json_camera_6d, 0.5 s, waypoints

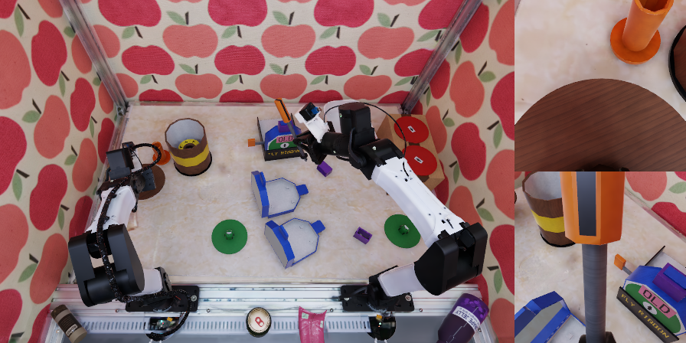R 112 -86 845, -70 -15 70, 58 -70 42, 9. L -366 21 979, -15 -11 98, 97 -19 13, 23. Camera 963, 1 -51 -86
{"right": {"position": [0.112, -0.086, 0.845], "rotation": [-0.424, -0.699, -0.576, 0.576, -0.699, 0.424], "gripper": 0.009}, "left": {"position": [-0.366, 0.021, 0.979], "rotation": [-0.178, -0.975, -0.133, 0.973, -0.194, 0.125], "gripper": 0.023}}

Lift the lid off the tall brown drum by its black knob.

{"right": {"position": [0.112, -0.086, 0.845], "rotation": [-0.423, -0.699, -0.577, 0.576, -0.699, 0.424], "gripper": 0.000}, "left": {"position": [-0.384, 0.057, 1.040], "rotation": [-0.233, -0.951, -0.201, 0.950, -0.267, 0.163], "gripper": 0.000}}
